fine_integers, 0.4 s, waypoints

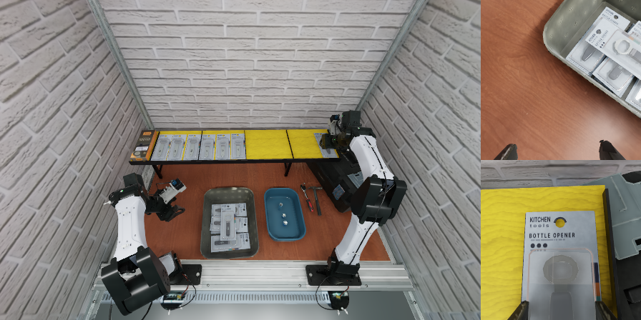R 514 -352 223, 60 3 -80, 2 -100 -2, 52. L 223 308 163, 37 -46 -81, -77 -64 1, 59. Camera -124 61 886, 63 -1 -78, 0 -100 1
51386,-35163,22326,-29511,-203,-9870,5191,22337,30773,16257,24995,-11617,8047,5935

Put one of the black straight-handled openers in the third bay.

51350,-35458,22223,-29411,-123,-10104,4788,22340,30774,16238,25006,-11579,8040,5906
